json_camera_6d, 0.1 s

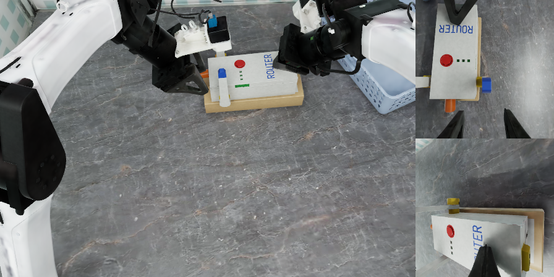R 137 -148 761, -45 7 89, 88 22 43, 0. L -16 -109 713, 61 37 70, 6 86 -50, 45. Camera 713, -9 -47 -88
{"right": {"position": [0.137, -0.148, 0.761], "rotation": [0.163, -0.973, 0.163, 0.878, 0.218, 0.426], "gripper": 0.000}, "left": {"position": [-0.016, -0.109, 0.713], "rotation": [0.788, -0.346, -0.508, 0.057, 0.864, -0.500], "gripper": 0.045}}

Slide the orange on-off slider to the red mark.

{"right": {"position": [0.138, -0.148, 0.764], "rotation": [0.162, -0.973, 0.166, 0.883, 0.218, 0.415], "gripper": 0.000}, "left": {"position": [-0.020, -0.113, 0.701], "rotation": [0.764, -0.341, -0.547, 0.051, 0.878, -0.477], "gripper": 0.046}}
